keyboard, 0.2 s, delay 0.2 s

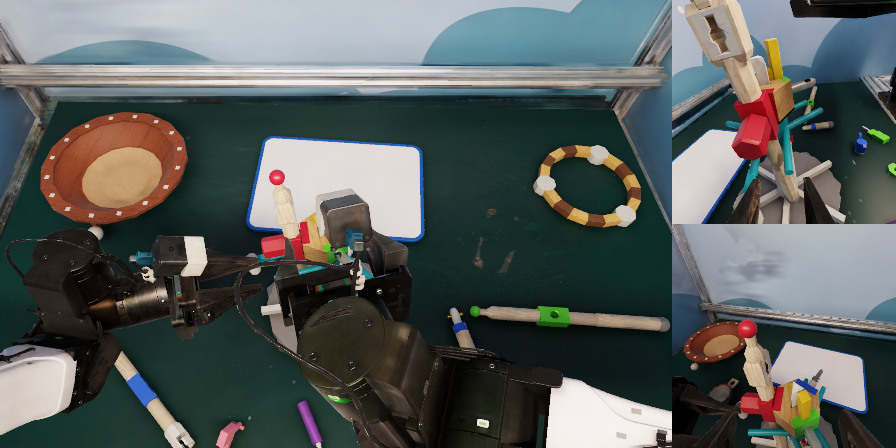R -4 416 247, -27 23 94, 96 1 27, 69. L -99 527 268, 96 7 26, 25 13 -96, 33. Camera 703, 1 84 54, 100 -1 0

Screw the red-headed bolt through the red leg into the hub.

L> r2 x1
